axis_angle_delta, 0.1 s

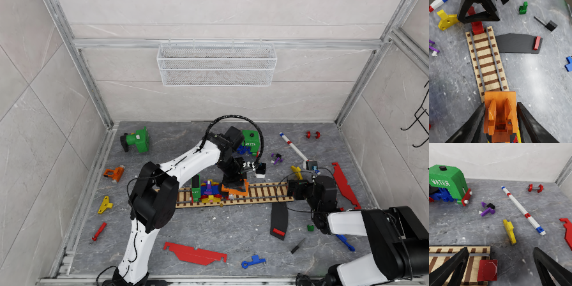R 371 -276 84, 89 4 -45, 6 -100 3, 94. L 329 -47 118, -10 -50 -86, -98 19 0, 47. Camera -120 65 888, 64 -1 -77, 0 -100 1

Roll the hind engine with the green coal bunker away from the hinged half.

right position: 0.0 0.0 0.0
left position: 0.1 0.2 -0.5; rotation: 0.73 -0.21 0.65 1.1; gripper: 4.6
